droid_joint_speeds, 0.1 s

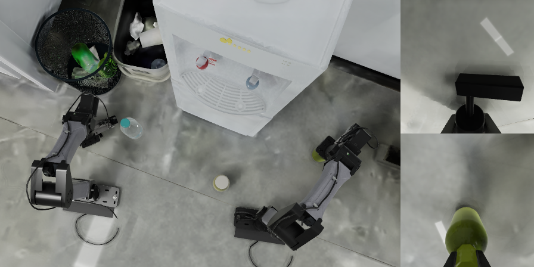R joints -34 88 69 -56 1 -1, 269 -486 121, 20 -14 -97, -54 -84 1, 19. L joints 2 86 43 -50 -14 57, 204 366 19, -7 25 -97, -82 -56 -9, 24. Camera 81 -69 1447, 13 2 -99, 15 -99 0

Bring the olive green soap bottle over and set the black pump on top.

[-0.05, -0.22, 0.26, -0.59, -0.16, -0.96, 1.00, -0.01, -0.38, 0.39, -0.66, 0.05, -0.60, 1.00]
